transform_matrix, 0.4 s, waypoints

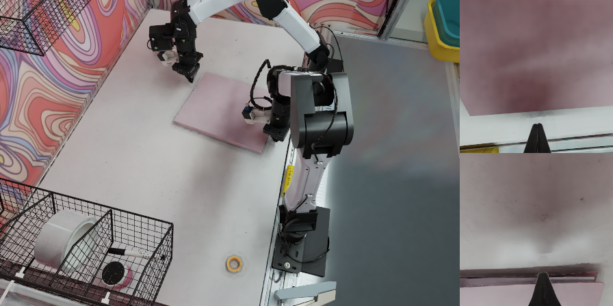R 425 -144 33, -1 1 -100, -21 -98 -1, 0. L 91 25 26, -2 3 -100, -22 -98 -2, 0. Camera 101 560 810, 13 -49 -86, -97 -25 0
right matrix: 0.978 -0.210 -0.010 0.425 -0.210 -0.978 0.013 -0.144 -0.012 -0.011 -1.000 0.033; gripper: 0.000
left matrix: 0.976 -0.215 -0.016 0.091 -0.215 -0.976 0.028 0.025 -0.021 -0.024 -0.999 0.026; gripper: 0.000

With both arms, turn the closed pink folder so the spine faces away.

right matrix: 0.978 -0.208 -0.021 0.401 -0.208 -0.978 -0.009 -0.160 -0.019 0.013 -1.000 0.017
left matrix: 0.977 -0.211 -0.011 0.125 -0.211 -0.977 0.014 0.050 -0.013 -0.011 -1.000 0.019
